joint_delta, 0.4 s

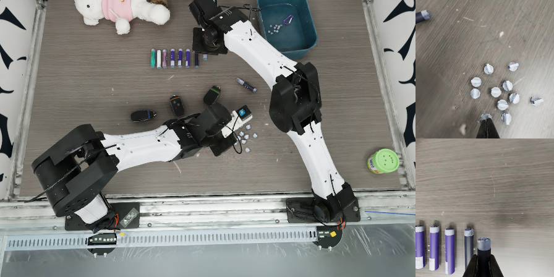R joints 34 145 134 -55 5 35, 499 7 55, 39 15 -91, -2 -98 -17, 11. L joints -58 100 51 -2 2 4, 222 -55 41, 30 -55 -78, -88 -47 0, 2. Camera -44 26 861, 29 -2 -96, -3 -100 1

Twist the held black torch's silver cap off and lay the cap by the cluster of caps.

R504499496498507497489 L502501504481504507498
